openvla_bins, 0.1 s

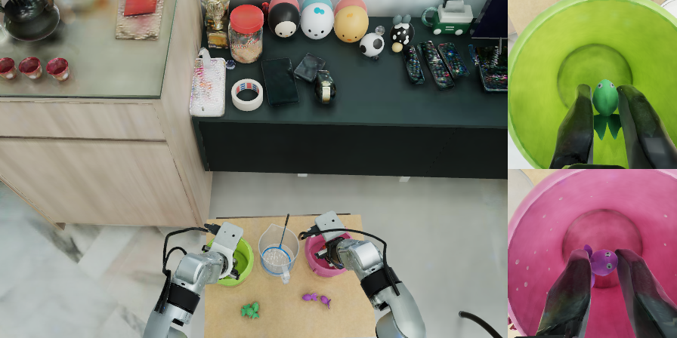R 173 190 1073, -18 11 98, 90 -38 20, 17. L -58 209 1063, 20 9 98, 91 36 -22, 17. Camera 1295, -2 -46 -89

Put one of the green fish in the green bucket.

127 128 131 127 129 128 41 129 128 132 126 127 129 39
